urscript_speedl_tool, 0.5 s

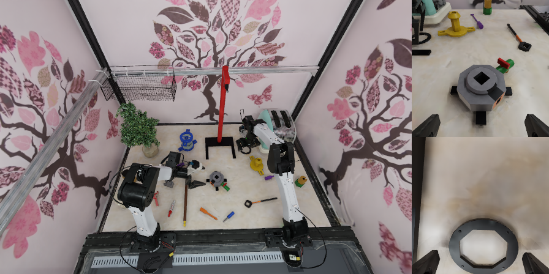R 250 871 640, -4 99 10, 96 1 28, 87. L -25 819 417, 93 37 3, 3 1 -100, 87. Camera 894, -1 76 65, 100 1 0

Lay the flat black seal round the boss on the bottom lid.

speedl(in_tool([-0.005, -0.001, 0.011, 0.00, -0.01, 0.00]), a=5) # right
rq_move(2) # right
speedl(in_tool([0.000, 0.000, 0.000, 0.00, 0.00, 0.00]), a=5) # left
rq_move(0) # left
